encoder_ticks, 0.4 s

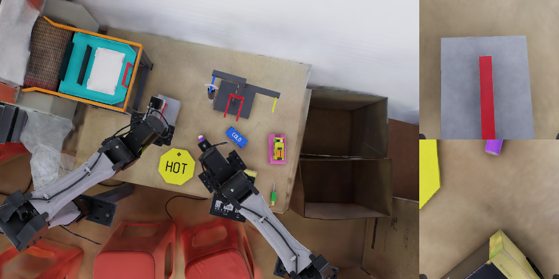R joints 56 123 108 -62 1 4, 265 -11 100, 13 17 -98, 78 -63 -1, 87. L joints -33 94 59 -23 -13 -25, 357 220 91, 55 -8 -83, -9 -100 4, 91. Camera 290 26 1010, 6 2 -100, 28 -96 0
2685,3450,3278,1343,2064,2096,87,1675,3117,2716,1786,1902,1761,91

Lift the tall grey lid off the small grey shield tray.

2685,3450,3278,1343,2064,2096,86,1691,3199,2770,1783,1902,1761,92
